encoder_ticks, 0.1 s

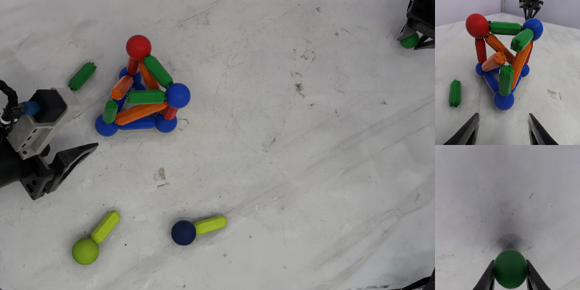R joints -13 137 119 -68 0 16, 468 -415 26, 4 -3 -100, -48 -88 0, 33. L joints 0 97 13 53 56 23, 281 164 48, 47 -83 -30, -86 -51 7, 54. Camera 3 201 728, 34 -30 -89, -11 -95 27
1897,3612,3407,1270,2052,2225,33,2049,3151,2199,2650,2688,2312,54

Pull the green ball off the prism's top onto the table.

1894,3616,3402,1273,2055,2222,0,2049,3140,2206,2669,2694,2317,54
